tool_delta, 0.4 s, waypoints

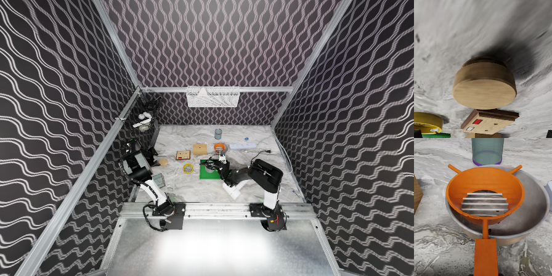R 98 833 464, -4 40 92, 100 1 4, 16. L -373 803 442, 38 91 17, -41 0 91, 92. Camera 887, -1 78 63, 100 1 0

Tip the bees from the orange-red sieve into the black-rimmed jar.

R498510499495502501493 L500500500500500500501
